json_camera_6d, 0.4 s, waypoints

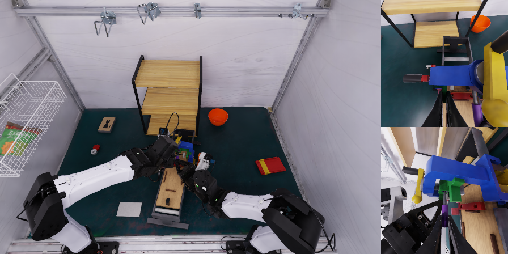R -49 145 807, -59 -49 65, 24 66 72, 13. L -103 112 835, 11 -7 99, 99 11 -10, 8. Camera 873, 0 -66 -75
{"right": {"position": [-0.049, 0.145, 0.807], "rotation": [0.770, -0.579, 0.268, 0.244, 0.655, 0.715], "gripper": 0.013}, "left": {"position": [-0.103, 0.112, 0.835], "rotation": [0.102, -0.991, -0.082, 0.988, 0.110, -0.104], "gripper": 0.008}}

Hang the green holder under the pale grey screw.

{"right": {"position": [-0.049, 0.144, 0.808], "rotation": [0.770, -0.582, 0.262, 0.244, 0.648, 0.721], "gripper": 0.000}, "left": {"position": [-0.103, 0.112, 0.835], "rotation": [0.102, -0.991, -0.083, 0.989, 0.110, -0.103], "gripper": 0.000}}
